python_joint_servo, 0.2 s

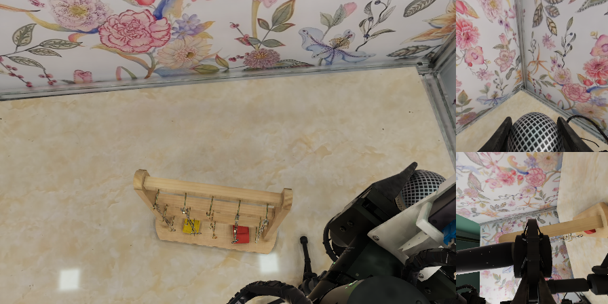R joints -20 86 6 86 -66 109, 280 -240 171, 69 73 4, -15 19 -97, 9. L joints -62 114 120 -13 -12 -1, 318 -207 426, 65 -75 -12, -76 -65 -2, 51. Camera 233 -2 766, 39 -3 -92, -9 -100 -1
right.servo_j([-0.346, 1.498, 0.102, 1.498, -1.153, 1.907])
right.gripper.move(0.009)
left.servo_j([-1.075, 1.993, 2.103, -0.235, -0.209, -0.014])
left.gripper.move(0.051)

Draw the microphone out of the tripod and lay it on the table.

right.servo_j([-0.347, 1.494, 0.098, 1.498, -1.136, 1.901])
right.gripper.move(0.000)
left.servo_j([-1.017, 1.732, 1.925, -0.526, -0.230, -0.078])
left.gripper.move(0.040)
